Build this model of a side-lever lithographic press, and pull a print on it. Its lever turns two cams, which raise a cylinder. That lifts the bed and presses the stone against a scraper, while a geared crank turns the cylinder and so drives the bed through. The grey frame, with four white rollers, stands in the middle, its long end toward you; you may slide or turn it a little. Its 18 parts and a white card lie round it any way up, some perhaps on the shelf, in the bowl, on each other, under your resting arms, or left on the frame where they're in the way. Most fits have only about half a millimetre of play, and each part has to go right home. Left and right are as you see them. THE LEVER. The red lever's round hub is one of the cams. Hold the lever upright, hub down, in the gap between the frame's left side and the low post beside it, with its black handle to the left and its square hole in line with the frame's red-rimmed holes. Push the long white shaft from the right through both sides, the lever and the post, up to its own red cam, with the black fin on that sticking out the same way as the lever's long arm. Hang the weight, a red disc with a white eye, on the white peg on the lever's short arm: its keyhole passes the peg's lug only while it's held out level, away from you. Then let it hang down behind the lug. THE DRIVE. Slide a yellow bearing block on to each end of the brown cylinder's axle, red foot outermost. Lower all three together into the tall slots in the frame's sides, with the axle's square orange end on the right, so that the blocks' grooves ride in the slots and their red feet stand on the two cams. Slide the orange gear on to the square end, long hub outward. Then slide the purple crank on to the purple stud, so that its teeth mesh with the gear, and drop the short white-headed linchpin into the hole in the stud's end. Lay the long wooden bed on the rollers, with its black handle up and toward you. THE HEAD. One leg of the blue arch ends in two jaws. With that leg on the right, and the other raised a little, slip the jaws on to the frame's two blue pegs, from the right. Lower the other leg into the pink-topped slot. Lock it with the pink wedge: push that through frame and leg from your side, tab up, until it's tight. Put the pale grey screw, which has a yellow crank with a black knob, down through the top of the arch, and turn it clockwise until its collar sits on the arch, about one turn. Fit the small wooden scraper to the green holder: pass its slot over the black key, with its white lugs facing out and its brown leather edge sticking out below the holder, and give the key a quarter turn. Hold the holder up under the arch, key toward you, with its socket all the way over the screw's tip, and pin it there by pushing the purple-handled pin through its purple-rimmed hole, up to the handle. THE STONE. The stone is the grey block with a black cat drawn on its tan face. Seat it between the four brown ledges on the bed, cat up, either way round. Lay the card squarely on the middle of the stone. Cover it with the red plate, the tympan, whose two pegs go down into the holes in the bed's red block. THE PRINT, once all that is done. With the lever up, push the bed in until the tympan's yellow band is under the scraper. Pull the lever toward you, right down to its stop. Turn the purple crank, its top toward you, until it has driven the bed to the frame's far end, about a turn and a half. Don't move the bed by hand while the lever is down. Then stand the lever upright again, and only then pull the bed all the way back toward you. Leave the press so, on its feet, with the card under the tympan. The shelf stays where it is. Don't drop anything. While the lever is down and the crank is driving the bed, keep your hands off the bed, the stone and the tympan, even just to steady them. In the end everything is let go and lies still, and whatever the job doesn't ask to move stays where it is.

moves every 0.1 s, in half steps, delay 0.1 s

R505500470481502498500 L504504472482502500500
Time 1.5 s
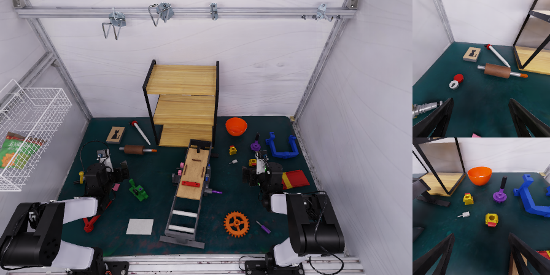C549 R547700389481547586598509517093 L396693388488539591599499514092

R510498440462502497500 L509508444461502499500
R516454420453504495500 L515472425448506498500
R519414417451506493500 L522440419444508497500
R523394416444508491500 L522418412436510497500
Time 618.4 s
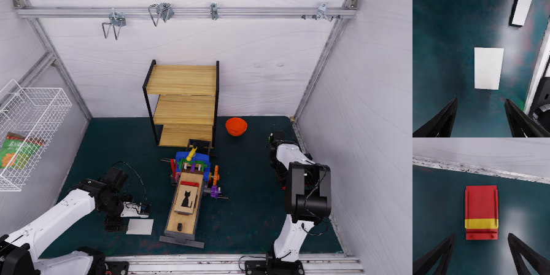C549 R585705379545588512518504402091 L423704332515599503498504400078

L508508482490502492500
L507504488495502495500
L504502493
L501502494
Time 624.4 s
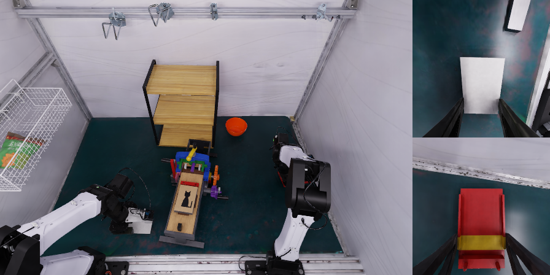C549 R591710380547588511519502402079 L426712329518598498497499400057

hold
hold
hold
L499494494499500502490
L495488489495498503490
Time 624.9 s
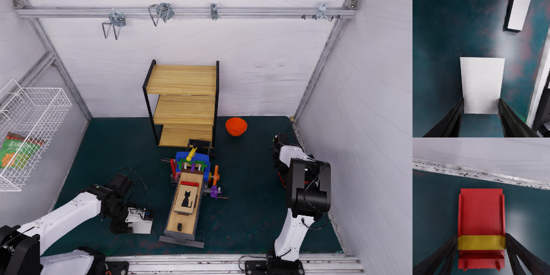C549 R591710380547587511519502402079 L426711329518598498497499400057

L495462489491488506490
L498440490490480509490
L506410501489464513490
L512396505488448517490
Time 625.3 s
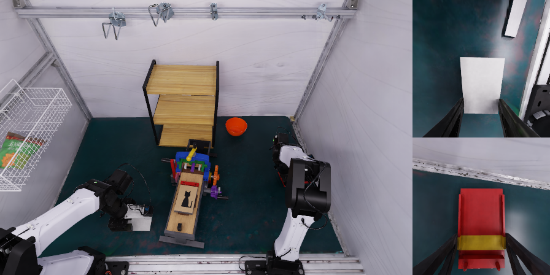C549 R591710380547587511519502402079 L427702331518598498503497400057

L526394516489430521490
L535402525485414524490
L550418527488402526490
L559428531491394525490
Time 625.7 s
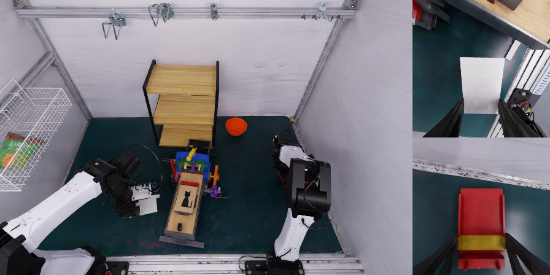C549 R591710380547587511519502402079 L437683338514599501535496406057

L568440525497392523490
L573446524503390520490
L580458518508388515490
L588466516513388511490
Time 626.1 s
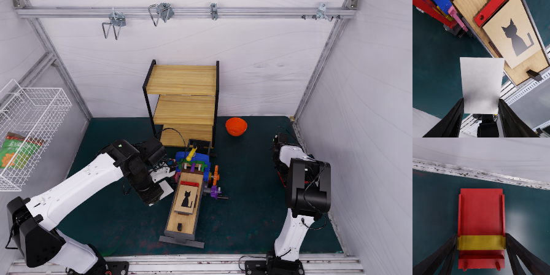C549 R591710380547587511519502402079 L453671342507600505572498431057

L597488510515392505490
L609506507518396498490
L593542503518416498490
L579566504518434496490
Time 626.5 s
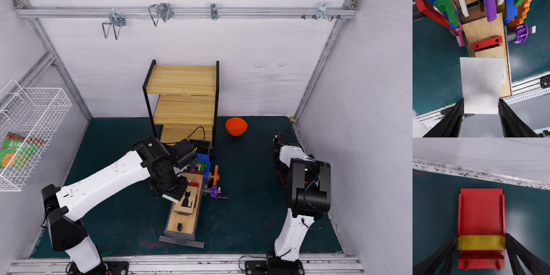C549 R591710380547587511519502402079 L471670340505599512595499468057

L547572507516456498490
L523572509513472503490
L507560511510484506490
L498552511508490508490
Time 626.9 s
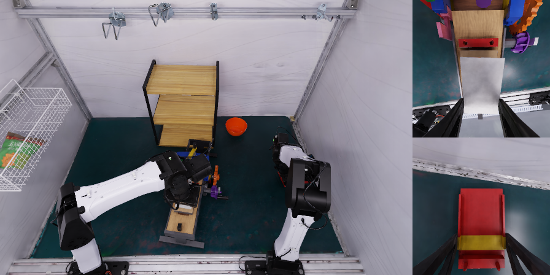C549 R591710380547587511519502402079 L476680339504599514598499483057

L496538511508494508490
L496528511508496508490
L496520511508496508490
L496518509508496508490
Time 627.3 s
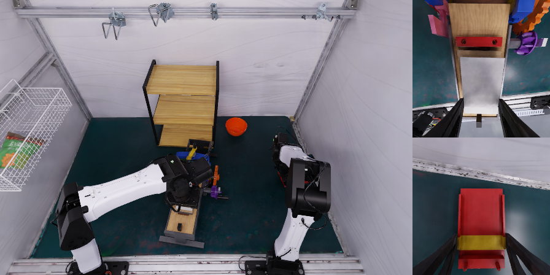C549 R591710380547587511519502402079 L477682339504599514599499484057

L494518510508498508490
L494520510508498508490
L496518507506498509490
L497512505503498505490
